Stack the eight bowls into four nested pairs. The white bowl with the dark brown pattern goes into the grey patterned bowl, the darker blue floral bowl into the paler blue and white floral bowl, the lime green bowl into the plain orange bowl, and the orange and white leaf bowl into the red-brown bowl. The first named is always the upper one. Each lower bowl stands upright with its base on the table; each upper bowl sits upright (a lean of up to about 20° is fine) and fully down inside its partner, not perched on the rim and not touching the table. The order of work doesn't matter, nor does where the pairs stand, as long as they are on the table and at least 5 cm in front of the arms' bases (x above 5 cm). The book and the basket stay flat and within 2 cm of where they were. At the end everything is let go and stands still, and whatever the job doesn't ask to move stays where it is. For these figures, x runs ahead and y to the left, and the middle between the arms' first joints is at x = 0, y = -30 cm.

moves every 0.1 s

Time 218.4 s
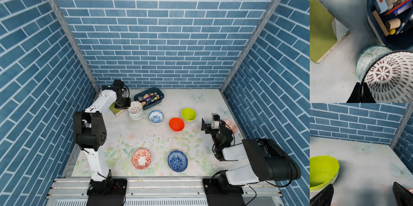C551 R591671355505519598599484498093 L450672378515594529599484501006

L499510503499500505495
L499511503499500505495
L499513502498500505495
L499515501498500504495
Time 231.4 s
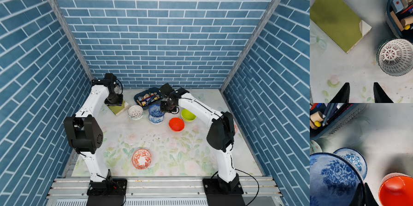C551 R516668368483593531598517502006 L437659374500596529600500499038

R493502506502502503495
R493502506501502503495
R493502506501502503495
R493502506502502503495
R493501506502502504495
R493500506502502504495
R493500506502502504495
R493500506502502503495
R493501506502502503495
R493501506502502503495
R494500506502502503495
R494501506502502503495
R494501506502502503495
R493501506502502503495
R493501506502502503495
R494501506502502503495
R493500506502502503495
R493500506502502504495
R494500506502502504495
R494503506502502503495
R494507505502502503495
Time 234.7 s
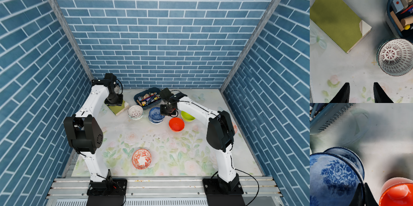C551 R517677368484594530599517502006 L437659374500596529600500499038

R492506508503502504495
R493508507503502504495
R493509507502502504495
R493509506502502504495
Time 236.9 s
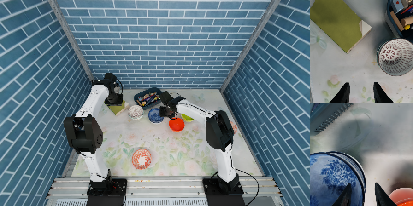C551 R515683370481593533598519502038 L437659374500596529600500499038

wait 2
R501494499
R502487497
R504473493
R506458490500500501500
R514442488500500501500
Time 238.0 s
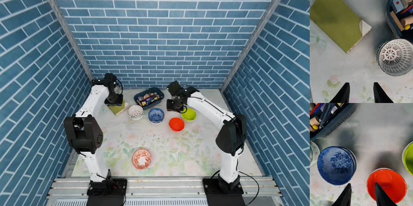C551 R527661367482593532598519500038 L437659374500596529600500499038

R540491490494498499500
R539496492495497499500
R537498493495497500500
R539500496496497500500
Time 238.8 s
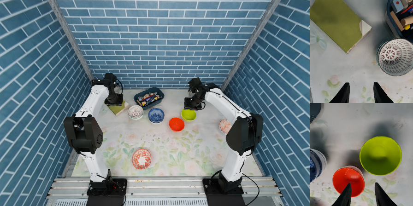C551 R556663368486596524599515497038 L437659374500596529600500499038

R533508500497496501500
R533508502498496501500
R532512501497496501500
R529515500496496501500
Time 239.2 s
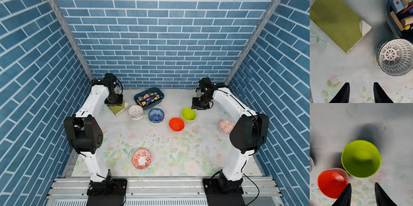C551 R569664370486596523599515497038 L437659374500596529600500499038

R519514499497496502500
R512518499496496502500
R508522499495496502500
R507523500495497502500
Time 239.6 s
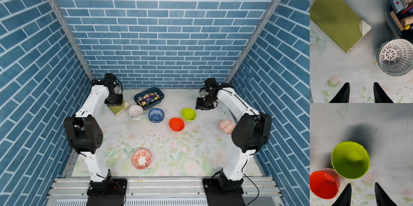C551 R575666371486597522599515499038 L437659374500596529600500499038

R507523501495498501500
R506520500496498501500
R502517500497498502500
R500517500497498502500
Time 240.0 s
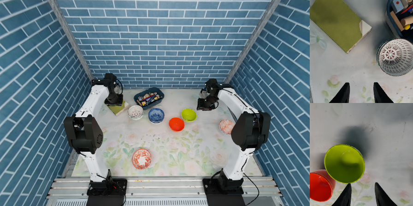C551 R578669372486597520599514499038 L437659374500596529600500499038

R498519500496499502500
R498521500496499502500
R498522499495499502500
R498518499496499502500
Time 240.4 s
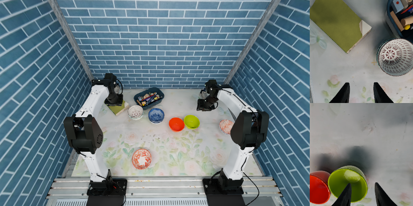C551 R578671372486597519599514499038 L437659374500596529600500499038

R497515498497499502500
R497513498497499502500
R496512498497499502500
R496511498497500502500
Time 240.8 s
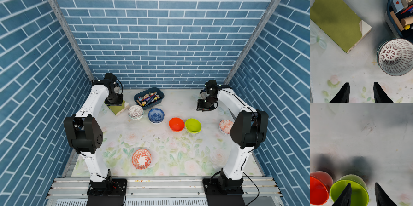C551 R578672372486597518599514500038 L437659374500596529600500499038

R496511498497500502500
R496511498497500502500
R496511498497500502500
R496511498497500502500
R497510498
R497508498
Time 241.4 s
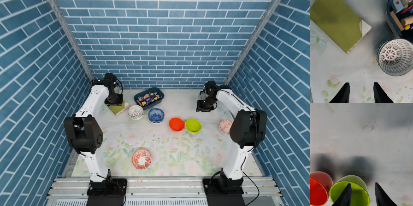C551 R578674372485598516599515500038 L437659374500596529600500499038

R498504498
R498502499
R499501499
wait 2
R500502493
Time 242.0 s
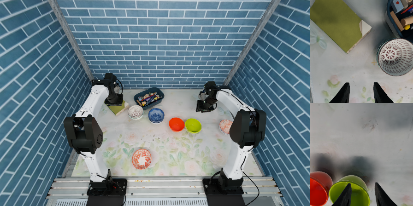C551 R578675372485598516599515500038 L437659374500596529600500499038

R501503487
R502503477
R504494473503500500500
R505487470506500500500
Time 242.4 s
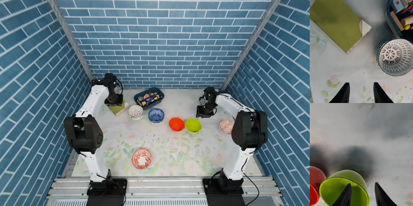C551 R578681363485598510599515498038 L437659374500596529600500499038

R506485469508500500500
R506492471507500500500
R505499474506499500500
R503505486505499500500
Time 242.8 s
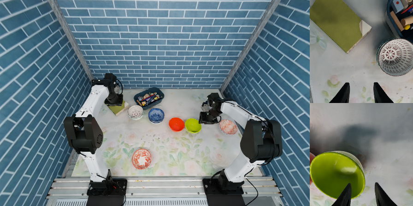C551 R580682351485598511599515498038 L437659374500596529600500499038

R501507495505499500500
R499511504506499500500
R498515508506499500500
R497516509505499500500
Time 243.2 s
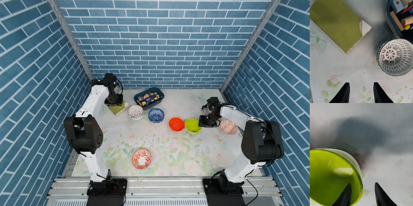C551 R580687350485598513599515498038 L437659374500596529600500499038

R497517509504499500500
R498512507503499500463
R499506505502500500463
R499500504502500500484
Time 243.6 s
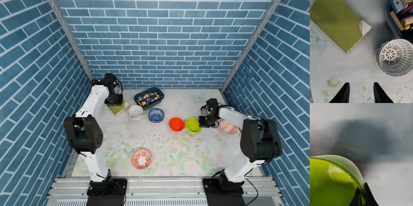C551 R579690351483597515599517499006 L437659374500596529600500499038

R501501502501500499495
R501501502501500499495
R501502502501500499495
R502490502
R503479502
R505464502501499498495
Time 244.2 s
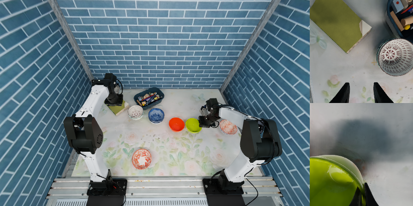C551 R579689351483598514599517499006 L437659374500596529600500499038

R506450503502498498495
R506435502503496498495
R506425499503495498495
R497421496502494499495
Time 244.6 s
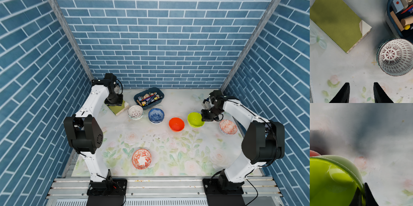C551 R580673355483597517599517502006 L437659374500596529600500499038

R488423493500494499495
R474446490498494499495
R462468489497494499495
R459488489495495499495
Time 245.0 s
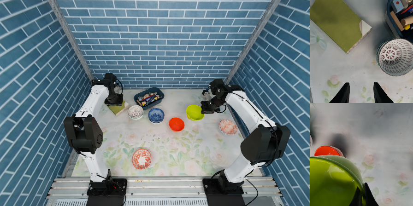C551 R572656356482597518598517510006 L437659374500596529600500499038

R461502494496498498495
R465507501498500498495
R468509504500500498496
R476505507
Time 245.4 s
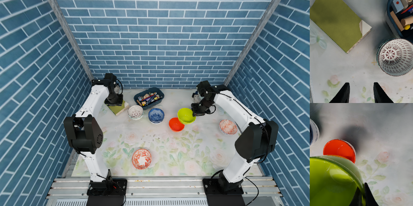C551 R560661354482598511598517514006 L437659374500596529600500499038

R481505508503501499495
R485504509504501500496
R485504508504500500496
R486505506503500499496
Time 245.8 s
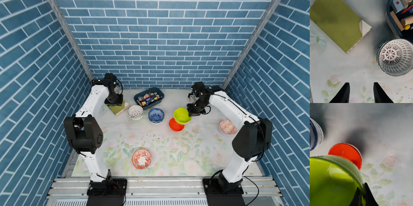C551 R555663355481597512597517514006 L437659374500596529600500499038

R488506504
R492505503
R495505503502500499496
R497506503
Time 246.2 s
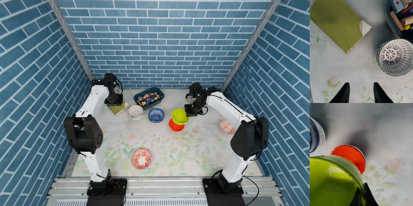C551 R552665356481597512597517515006 L437659374500596529600500499038

R496507502502499499496
R495507502
R495505502
R496502503
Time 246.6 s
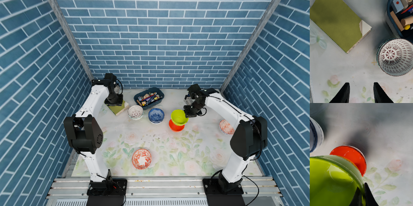C551 R551667356481597512597517516006 L437659374500596529600500499038

R498500503
R498499502
R499498501
R499498501
R499499501
R499498501
R499498501
R499498501
R499499501
R499499501
R499498501
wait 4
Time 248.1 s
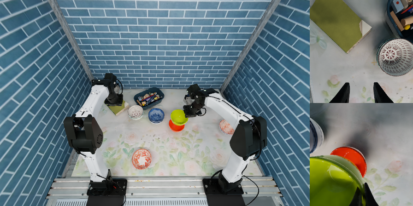C551 R551667356481597513597517516006 L437659374500596529600500499038

hold
hold
hold
hold
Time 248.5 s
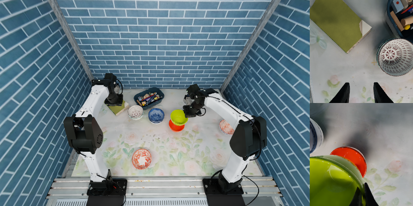C551 R551667356482597513597516516006 L437659374500596529600500499038

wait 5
R498501499
R497503497
R497504496
R498507495
R500507496
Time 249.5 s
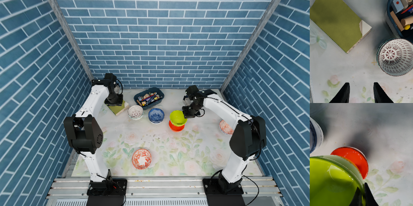C551 R550669356482598513597516516006 L437659374500596529600500499038

R500506498
R500506498
R500506498
R500506498
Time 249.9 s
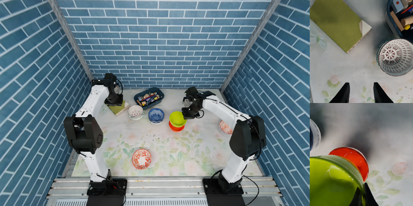C551 R549672355482598513597516516006 L437659374500596529600500499038

R501506498
R501506499
R501506499
R501507499
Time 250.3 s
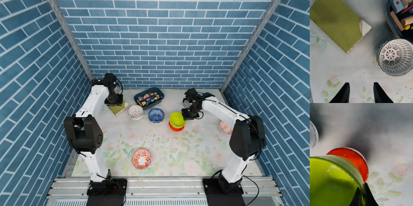C551 R549674355482597513597516516006 L437659374500596529600500499038

R501507499
R501508498
R501508498
R501509499
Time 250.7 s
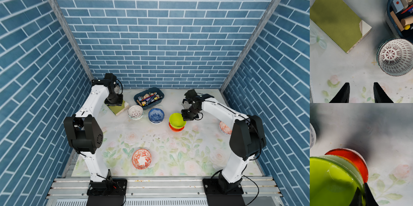C551 R549676355482597513597516516006 L437659374500596529600500499038

R501508499
R501509499
R501511498
R501511498
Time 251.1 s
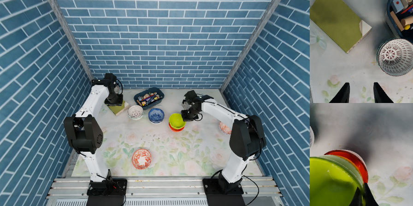C551 R549679355481597514597516516006 L437659374500596529600500499038

R501512498
R501512499
R501512498
R501514498
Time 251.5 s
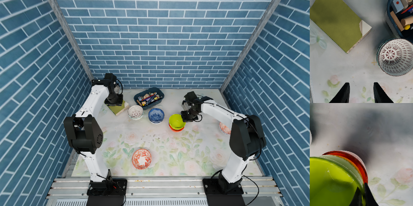C551 R549680355481597515597516517006 L437659374500596529600500499038

R501515498
R501515498
R501516497
R501517497
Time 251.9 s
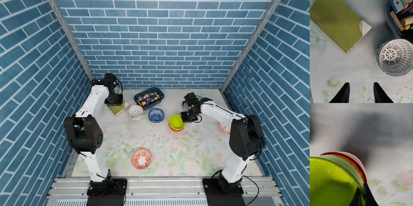C551 R549682356481597515597516517006 L437659374500596529600500499038

R501517497
R501517497
R500500500500500500496
R500500500
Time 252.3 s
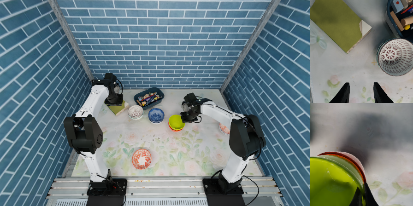C551 R549683356480597516597517517006 L437659374500596529600500499038

hold
hold
R500500499500500500534
R500500499500500500534
R500500499500500500523
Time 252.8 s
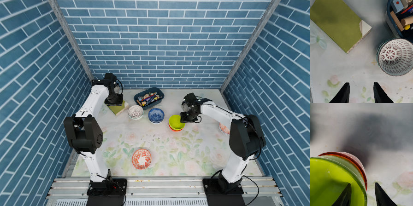C551 R549683356480597516597517517038 L437659374500596529600500499038

R501500500
R501500500
hold
R502493499
R503486498
R505471495
R507458493
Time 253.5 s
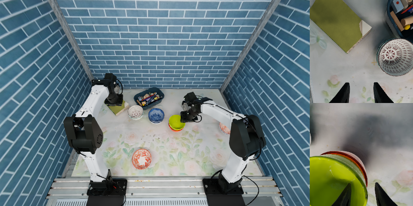C551 R549680356481597516597517517038 L437659374500596529600500499038

R502443484
R498437473499500500500
R489450464
R482467457496500499500
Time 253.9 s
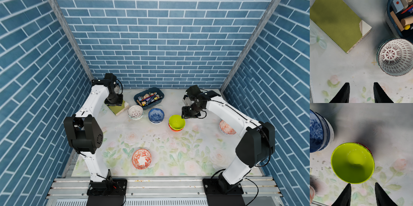C551 R546662351478596519597518519038 L437659374500596529600500499038

R480482455495501498500
R479492458495502498500
R479498462496503498500
R478502462497504498500
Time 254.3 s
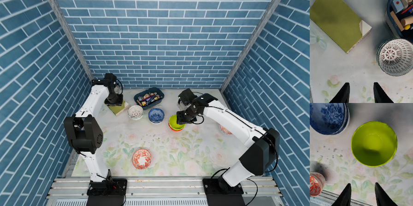C551 R536658338478596515596518520038 L437659374500596529600500499038

R478506464498504498500
R477507466498504499500
R476507469500504499500
R485504482501505500500
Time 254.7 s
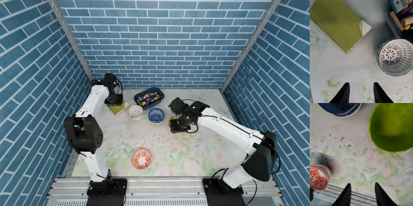C551 R526661326480597512596518521038 L437659374500596529600500499038

R484504482501505500500
R482505481501505500500
R477507476501504500500
R483506481
